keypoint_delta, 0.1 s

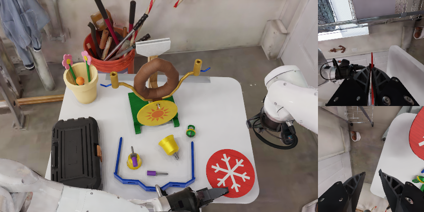R 339 734 425, 21 95 23, -95 26 -19, 34. L 197 777 259, 94 2 35, -6 99 10, 4. Camera 868, 3 83 56, 100 -3 0

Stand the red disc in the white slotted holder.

R519484510505492513516496513 L486469518501494497501503495
